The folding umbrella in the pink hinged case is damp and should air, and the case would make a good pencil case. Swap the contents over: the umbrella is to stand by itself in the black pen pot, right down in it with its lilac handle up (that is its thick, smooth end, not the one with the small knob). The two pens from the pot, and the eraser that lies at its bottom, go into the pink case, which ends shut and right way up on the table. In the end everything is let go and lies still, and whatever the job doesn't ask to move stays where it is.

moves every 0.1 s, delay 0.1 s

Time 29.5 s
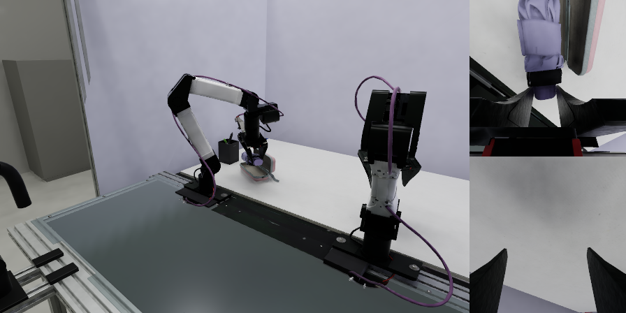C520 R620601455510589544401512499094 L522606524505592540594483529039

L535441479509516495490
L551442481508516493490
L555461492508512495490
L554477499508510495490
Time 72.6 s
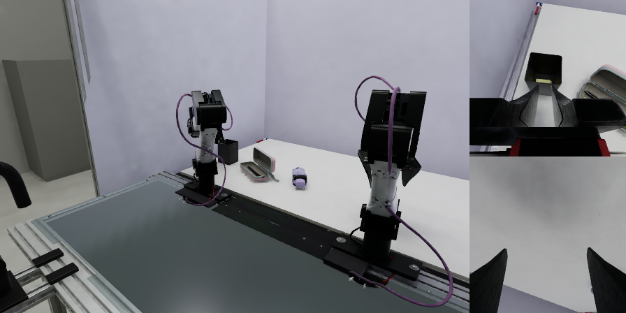C520 R620601455510589544401512499094 L487602580553526581584493447022

L500498502508506502500
L502496501507505502500
L503495500507504502500
L502496500506504501500
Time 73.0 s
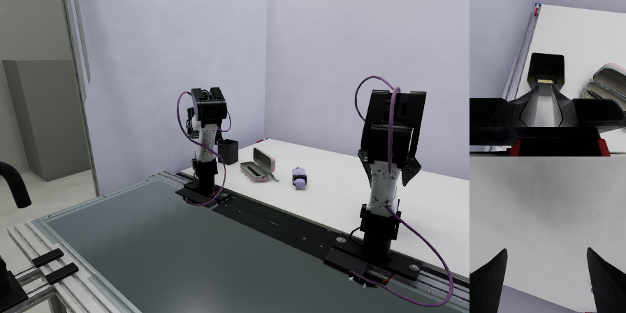C520 R620601455510589544401512499094 L486603581555525580583494445022

L502496500506503501500
L502497499506503501500
L502498499505503501500
L501499499503502501500
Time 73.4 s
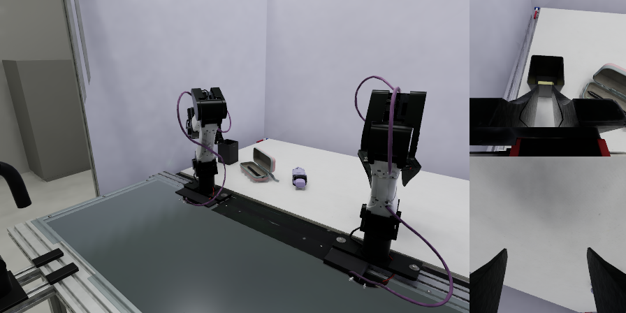C520 R620601455510589544401512499094 L487602581556523580582496443022

hold
hold
hold
hold
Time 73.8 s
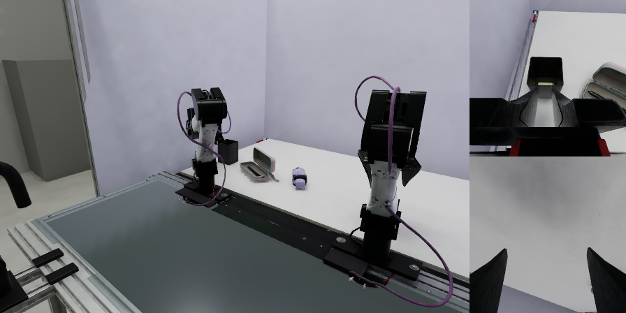C520 R620601455510589544401512499094 L487601581557521579581499442022

hold
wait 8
L500502500499500500540
L500503500500501500540
L499503501500501500540
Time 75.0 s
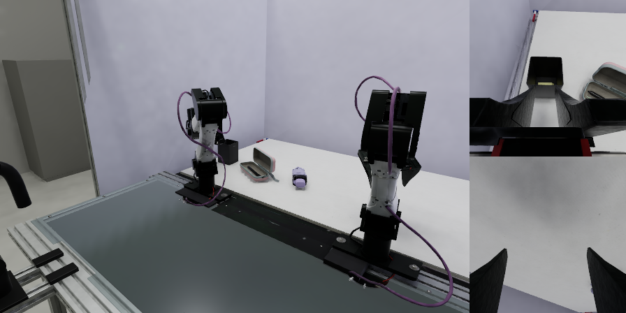C520 R620601455510589544401512499094 L487601581557521579581498442047

L499503501500502500533
L501501500502502500529
L502499500503503500515
L502497501504504501500
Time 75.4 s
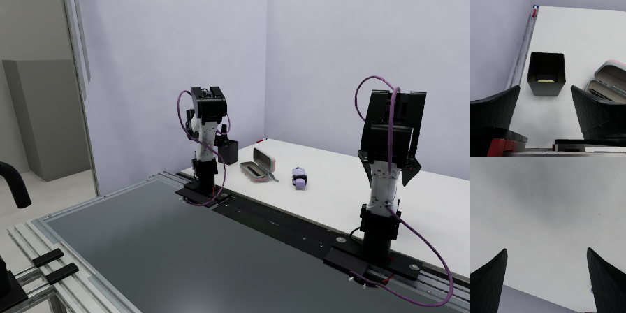C520 R620601455510589544401512499094 L486604581557523579582496442092

L502496502504504501500
L501501503505503501500
L501504504507502502500
L503512509508502502500
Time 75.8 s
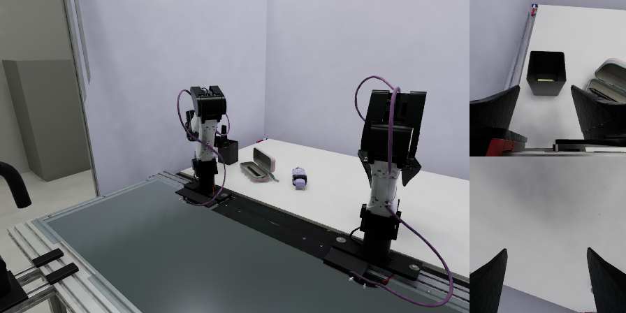C520 R620601455510589544401512499094 L486605582558523578581496441093

L506517512507501502500
L510518516507501502500
L512515518508501502500
L511512518509500501500
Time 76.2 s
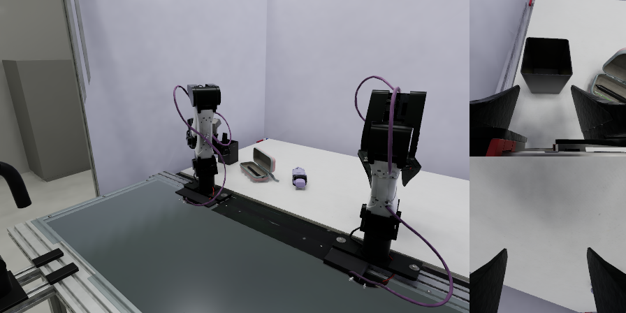C520 R620601455510589544401512499094 L488616583559525577580494440093

L508510518509499501500
L506505516509499501500
L505499515509499501500
L504496513509499501500
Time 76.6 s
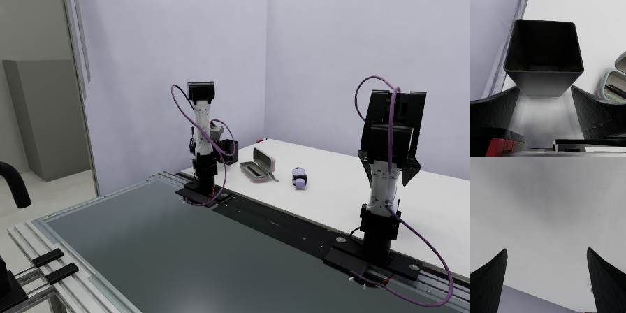C520 R620601455510589544401512499094 L491624585559526576580494440093

L504496511508500501500
L504497509506500500500
L504497508506500500500
L504497509505500500500
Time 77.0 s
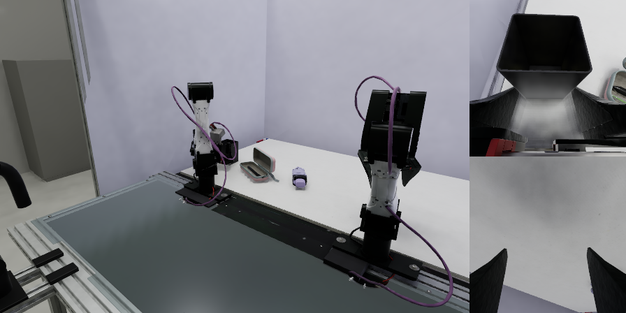C520 R620601455510589544401512499094 L491627587559525577580496440093

L505498509505500500500
L504497509505500500500
L504496508504500499500
L503496507
